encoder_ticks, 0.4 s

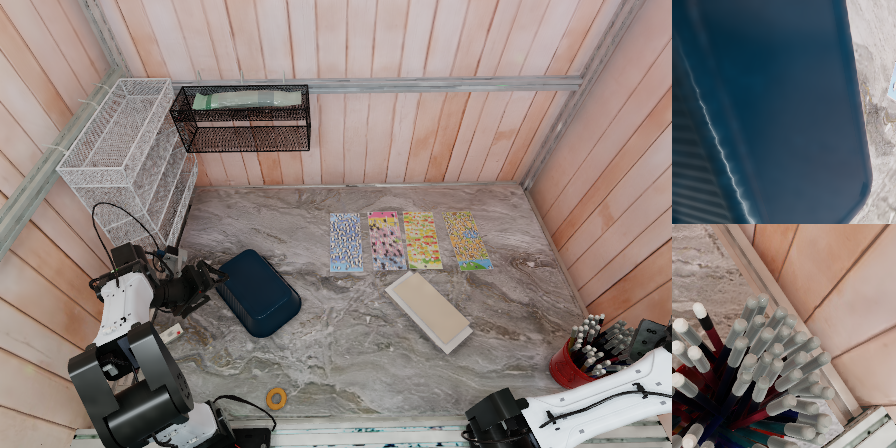R joints -76 48 69 -76 -19 -39, 100 -471 280, 45 -45 -77, -55 -82 16, 43. L joints 30 85 58 -51 44 -4, 304 344 139, 47 -52 -71, 29 -67 69, 77. Camera -108 68 874, 63 -1 -78, -2 -100 -1
1186,2595,2838,1188,1829,1606,43,2388,3017,2705,1471,2552,2007,77

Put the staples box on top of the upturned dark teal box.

1045,2569,2834,1211,1888,1686,43,2421,3128,2814,1276,2454,2305,75
